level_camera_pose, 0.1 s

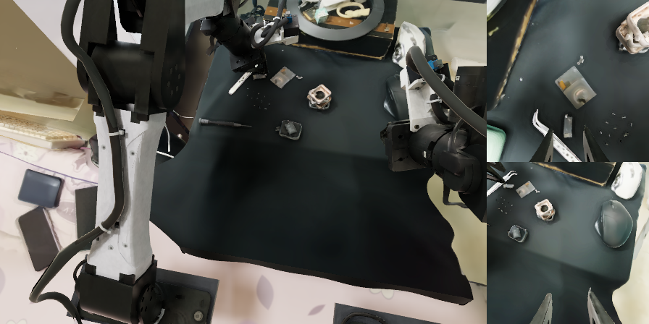R 198 515 228, -11 82 57, 99 4 14, 33. L -16 630 458, 41 91 6, 11 2 -99, 27. Camera 681, -8 94 34, 100 9 0
R549629307489582557599504514033 L496658364541591506511502401027

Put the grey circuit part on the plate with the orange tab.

R549629307489582557599504514034 L495658365542590504507501400027
